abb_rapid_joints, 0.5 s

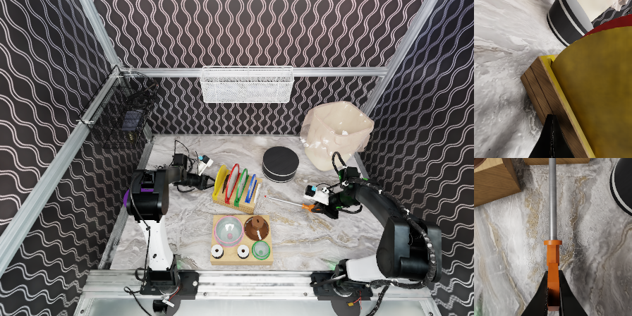R joints -5 82 51 -53 -31 -76, 252 -245 79, 14 50 -86, 95 -31 -3, 10. L joints 1 117 67 -21 59 23, 394 166 48, 17 -85 -50, -61 -49 62, 0. Camera -130 56 870, 63 1 -77, 1 -100 -1
T_ROB_R: MoveAbsJ [-5.4,82.4,50.9,-53.4,-30.6,-76.3], vmax, fine, tool0;
T_ROB_R: g_MoveTo 9.8;
T_ROB_L: MoveAbsJ [1.2,116.5,66.7,-21.2,58.8,22.6], vmax, fine, tool0;
T_ROB_L: g_MoveTo 0.0;

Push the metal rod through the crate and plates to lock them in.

T_ROB_R: MoveAbsJ [-4.0,81.0,52.1,-52.2,-32.6,-74.2], vmax, fine, tool0;
T_ROB_R: g_MoveTo 0.0;
